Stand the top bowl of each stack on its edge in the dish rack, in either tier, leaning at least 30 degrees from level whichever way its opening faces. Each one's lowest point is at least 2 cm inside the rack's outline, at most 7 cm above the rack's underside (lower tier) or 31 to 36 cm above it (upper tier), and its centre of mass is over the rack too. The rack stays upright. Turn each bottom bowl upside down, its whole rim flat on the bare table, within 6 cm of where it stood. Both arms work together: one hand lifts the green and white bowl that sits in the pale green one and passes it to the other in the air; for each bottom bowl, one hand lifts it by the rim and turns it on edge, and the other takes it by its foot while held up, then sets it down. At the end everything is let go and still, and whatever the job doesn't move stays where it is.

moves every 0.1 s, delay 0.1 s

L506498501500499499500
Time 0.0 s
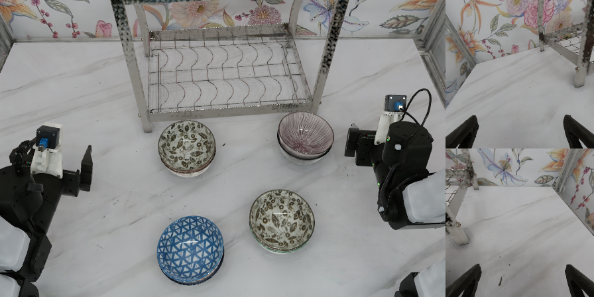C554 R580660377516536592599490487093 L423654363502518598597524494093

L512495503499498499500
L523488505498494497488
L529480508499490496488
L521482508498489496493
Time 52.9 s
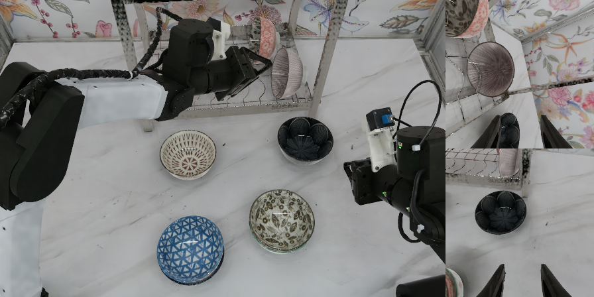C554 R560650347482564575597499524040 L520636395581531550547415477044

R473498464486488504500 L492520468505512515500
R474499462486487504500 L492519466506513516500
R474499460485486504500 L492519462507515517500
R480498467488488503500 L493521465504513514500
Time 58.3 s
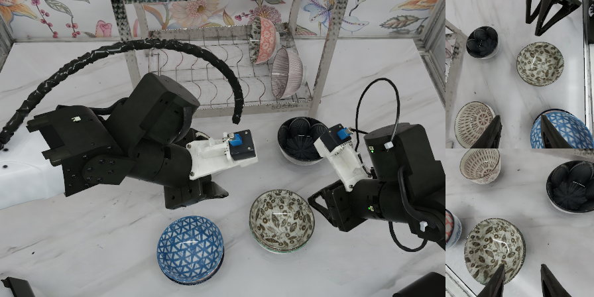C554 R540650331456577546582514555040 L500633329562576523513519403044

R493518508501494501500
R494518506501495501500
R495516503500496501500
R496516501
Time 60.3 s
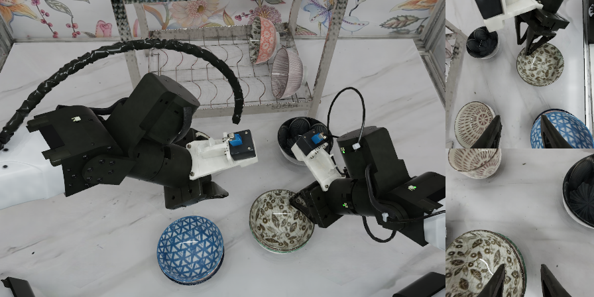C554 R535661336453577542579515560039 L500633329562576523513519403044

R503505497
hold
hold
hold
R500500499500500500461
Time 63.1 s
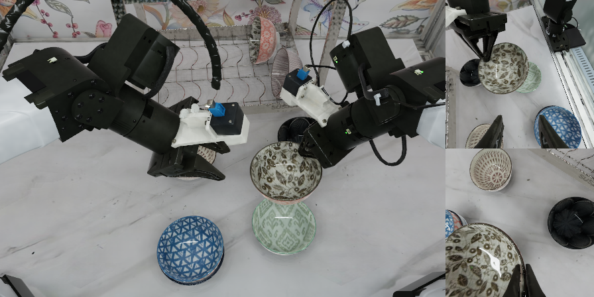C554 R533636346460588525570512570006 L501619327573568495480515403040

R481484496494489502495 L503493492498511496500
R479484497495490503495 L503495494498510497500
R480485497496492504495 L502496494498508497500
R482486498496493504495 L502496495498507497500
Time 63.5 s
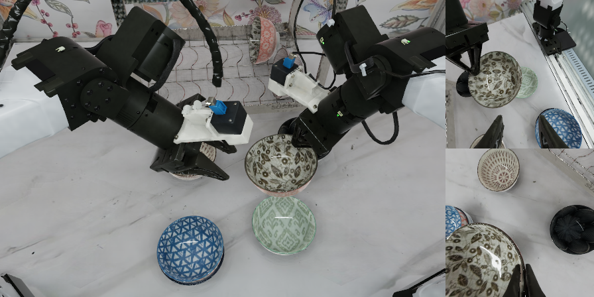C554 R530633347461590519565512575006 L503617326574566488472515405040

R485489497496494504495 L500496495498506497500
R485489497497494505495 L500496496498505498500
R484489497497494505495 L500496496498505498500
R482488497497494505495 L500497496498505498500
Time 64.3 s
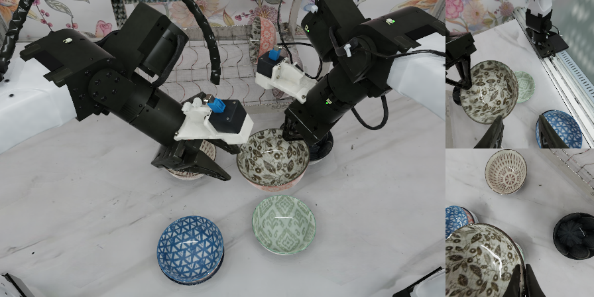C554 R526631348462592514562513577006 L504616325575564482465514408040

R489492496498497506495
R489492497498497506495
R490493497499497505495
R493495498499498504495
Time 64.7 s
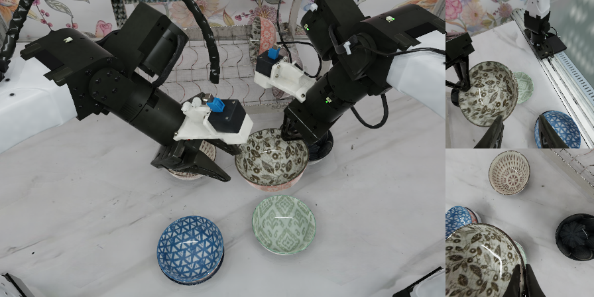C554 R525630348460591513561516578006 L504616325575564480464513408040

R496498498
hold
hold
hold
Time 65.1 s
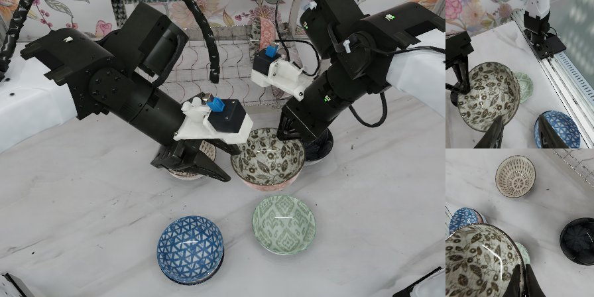C554 R524629347457590511559518579006 L504616325575563480464513408040

hold
L503501499500497499500
L506502497500493499500
L513504496501489497500
L517507495502485497500
L520506498504487496500
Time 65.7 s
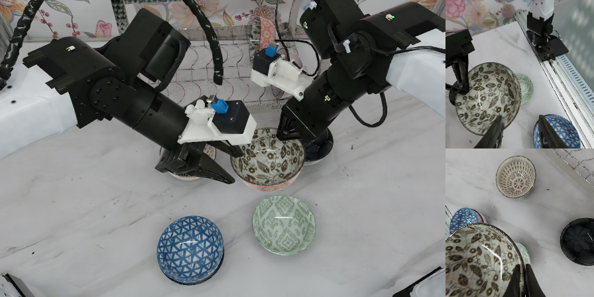C554 R524629347457590511559518579006 L505618323576562482469511406040

L521505506505488496500
L519507511505490497500
L518510510504492498500
L516514506503495499500
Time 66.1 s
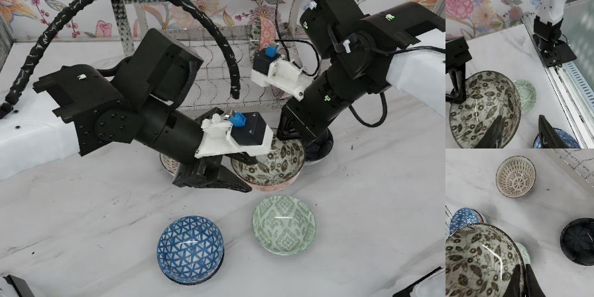C554 R524629347457590511559518579006 L511619322579560489476514404040

L514517504502496501500
L509516503502496501500
L508514502502496501500
L507514502502497501500
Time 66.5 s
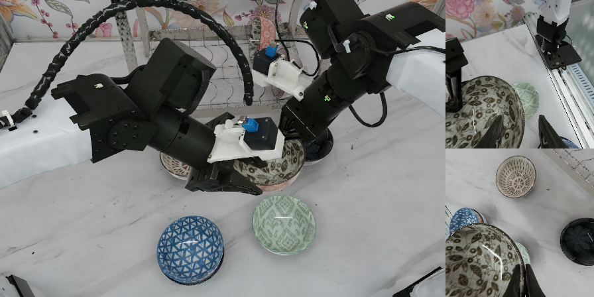C554 R524629347457590511559518579006 L514622323579560490477514404040

L507514501502497501500
L507514502502497501500
L506514501502497502500
L506513501502497502500
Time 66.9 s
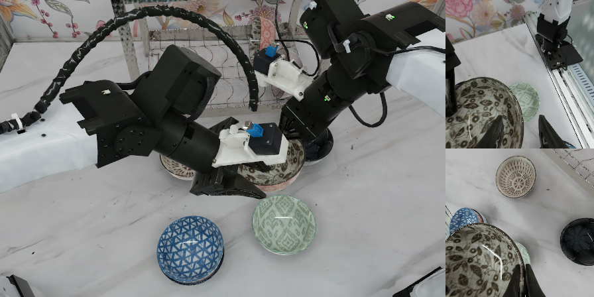C554 R524629347457590511559518579006 L516624322579560489477514404040

L505512502502497501500
L503510502502497501500
L502509502502497501500
L502508502502497501500
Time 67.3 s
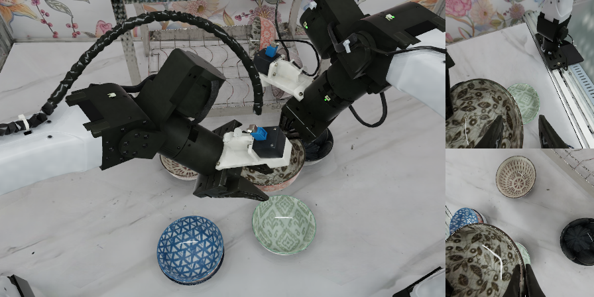C554 R524629347457590511559518579006 L517625322579560489477514404040

L502508502502497501500
L502509502502497501500
L502507502
L501503502
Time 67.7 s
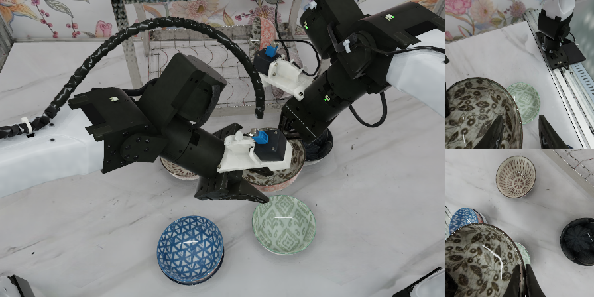C554 R524629347457590511559518579006 L517626322579561491478514404040

L501500502
hold
hold
hold
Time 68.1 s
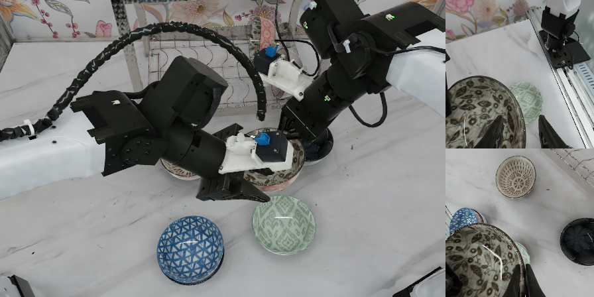C554 R524629347457590511559518579006 L517627323579561493479515403040

hold
L499499499500501500461
L499499499500501500461
L500499499500501500484
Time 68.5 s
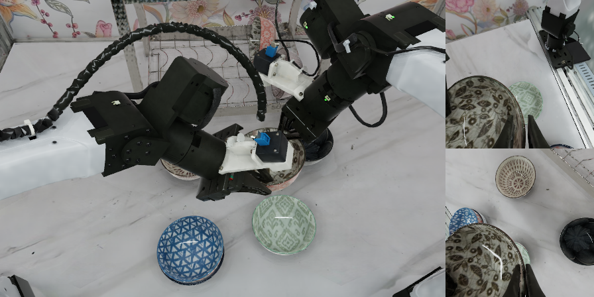C554 R523629347457590511558518579006 L517627322579561492478516404012

L499499502498499500493
L499499502498499500493
L499499501498499500493
L499499501
L499499501
L499499501
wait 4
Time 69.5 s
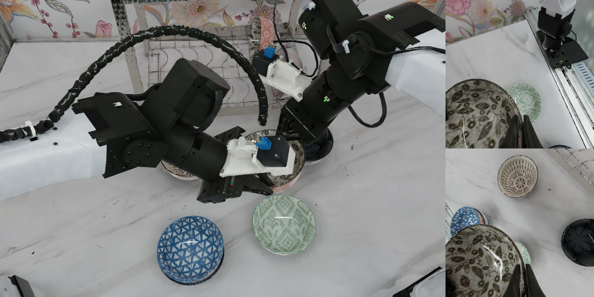C554 R523629346457590510558518580006 L518627322579561491477516404008

hold
hold
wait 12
R501501501501500500535
R500500501501500500535
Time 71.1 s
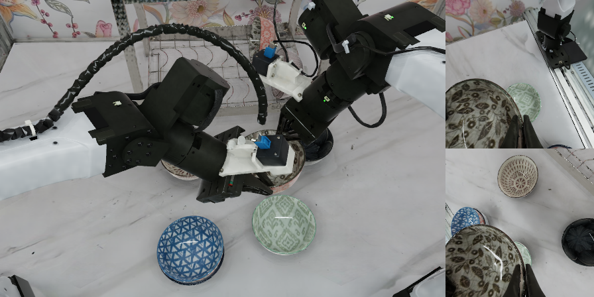C554 R523629347457590511559518579011 L517627322579561491478514403008

R501501498499499500524
R500503491497497499500 L505496498508506498493
R500503489496496499500 L506494498510507496493
R500503489496496499500 L506494499510506496493
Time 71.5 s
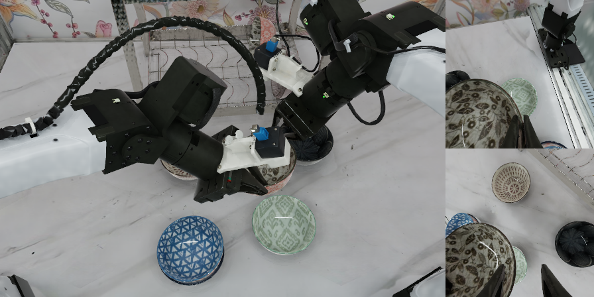C554 R523628349457589515561516578040 L516629322577563491484506402008

R502498490496497499500 L505494503507504495493
R504491491497497500500 L505495506504502495493
R509479494498499501500 L504496513497497493493
R513468497500501502500 L504498519491494491493
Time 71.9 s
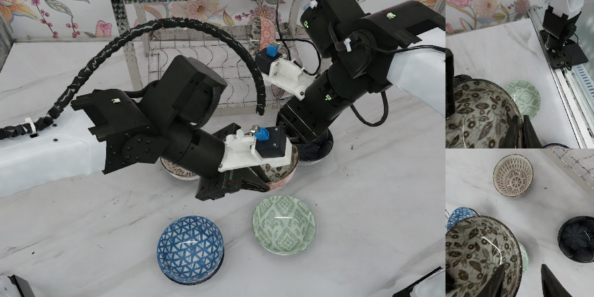C554 R525628347459590512560517578040 L517627323578562493483510402008

R524468503500507502500 L504500524485491489493
R531475506499511501500 L503503525482490488493
R526485503498509501500 L503503515485494491493
R526491506499509501500 L503501513485494490493
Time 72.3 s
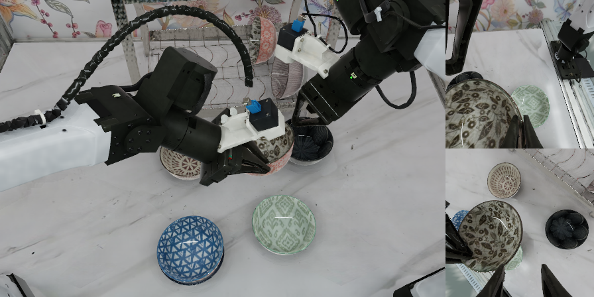C554 R533620350460590517567517572040 L517628332584555496495500400008

R529495510499510501500 L504498514485494489493
R527495512500509501500 L502498514487494490493
R522496511501507501500 L502500518485493489493
R515497509501504502500 L501500521483492488493
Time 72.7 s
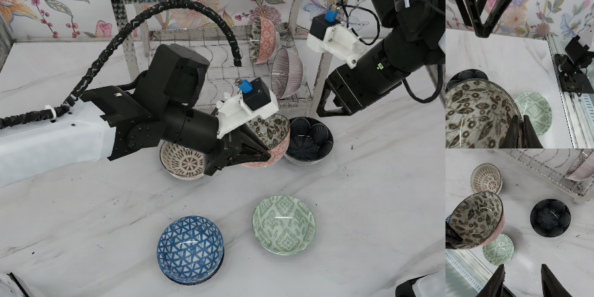C554 R543620354463591520576517563040 L518628338588548498505487401008

R507497506 L501500525480490487493
R503497504 L500500527479490486493
R498498502 L501498527479490486493
R497498502 L500497526480490485493
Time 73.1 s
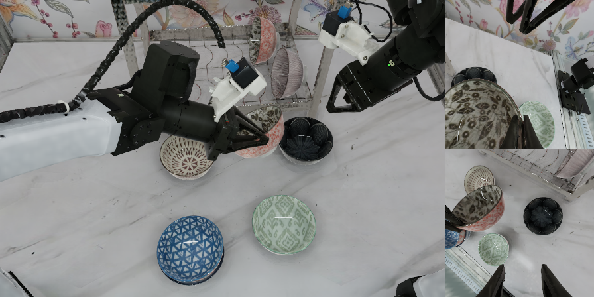C554 R546620355463590522578517560040 L518629347592539502516467407008

R497498502 L500495527480489485493
R497498502 L499495527480489485493
R498498502 L499495528480489485493
R498498502 L498496528481489485494
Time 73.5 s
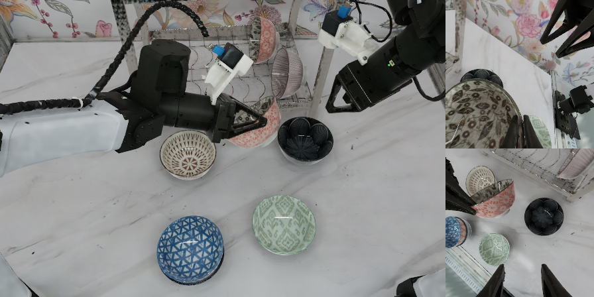C554 R546619355462590522577518561040 L518629357595529510524447419008

R499499502 L496496528481489485494
L496496529481489485494
L495495530481488485494
L495493532482487485493
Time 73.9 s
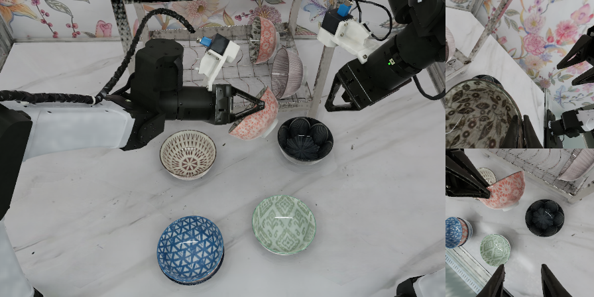C554 R545619356461590522577518561040 L518630366597520517526428436008

L494489535482486485494
L494485538483486484494
L494481541484485484494
L494478542485484483494
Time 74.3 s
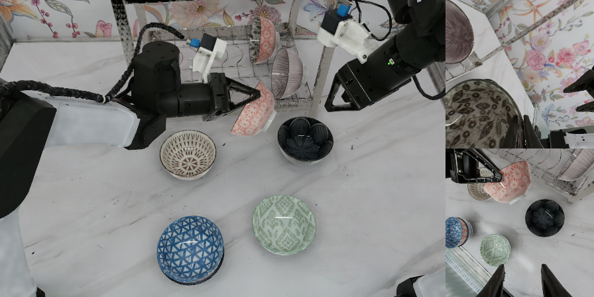C554 R545619356461590522577518561040 L516632375595514526525413457008

L493477541485484483494
L492479541485484483494
L491482542485484483494
L491485543485484483494
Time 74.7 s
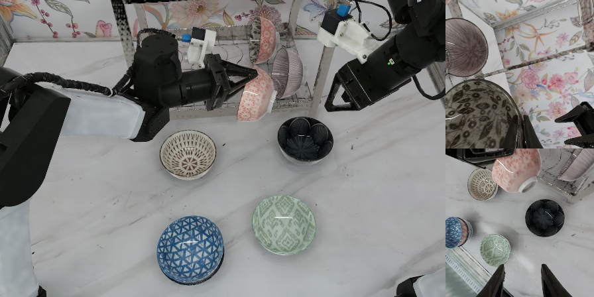C554 R545619356461590522577518561040 L516629386592508538517404478008

L490489543484484483494
L490491544484484483494
L490495545484484484494
L491496543485485485494
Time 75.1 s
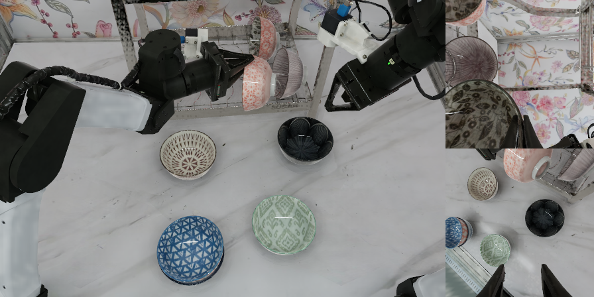C554 R545619356461590522577518561040 L515631398587505549507400499008

L491495534489488487494
L493496528492490489494
L494497525493492491494
L495497524495493492494
